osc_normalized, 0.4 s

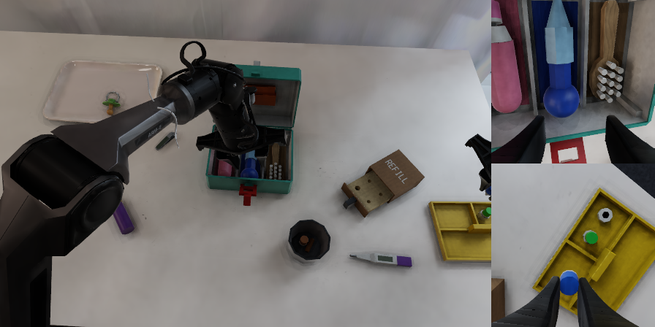R 305 -421 117, 10 -18 -98, -84 -54 1, 13. L 363 16 84, -5 -24 -97, -2 -97 24, 46. Camera 6 10 693, 50 2 -87, 5 -100 1

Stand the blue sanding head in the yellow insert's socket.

[-0.027, -0.258, -0.069, 0.019, 0.002, -0.012, 1.00, 0.000, 0.000, 0.000, 0.000, 0.000, 0.000, 0.10]
